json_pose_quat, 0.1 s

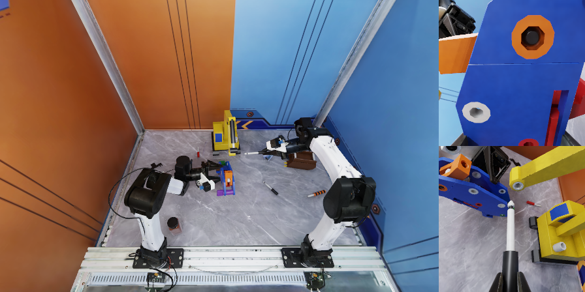R 372 -151 245, 16 84 -52, 91 8 40, 14. L 331 49 140, 12 -99 -7, -40 2 -91, 71. Camera -128 55 874, 65 0 -76, 0 -100 0
{"right": {"position": [0.372, -0.151, 0.245], "rotation": [0.210, -0.518, -0.703, -0.440], "gripper": 0.014}, "left": {"position": [0.331, 0.049, 0.140], "rotation": [0.098, 0.192, -0.707, 0.674], "gripper": 0.071}}

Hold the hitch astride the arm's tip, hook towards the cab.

{"right": {"gripper": 0.000}, "left": {"position": [0.335, 0.020, 0.188], "rotation": [0.060, 0.127, -0.695, 0.705], "gripper": 0.029}}
